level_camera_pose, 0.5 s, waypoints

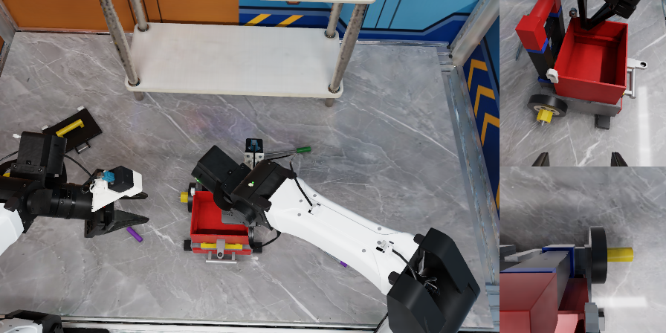R 20 782 294, 2 94 33, 100 -1 -3, 3. L -178 741 273, 82 57 12, 14 0 -99, 43. Camera 890, 2 90 43, 100 -2 0
R505695323502594533600499497003 L456685318582557512514500401043

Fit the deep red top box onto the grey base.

R506697323502595530600499498000 L456685318582556512514500401044
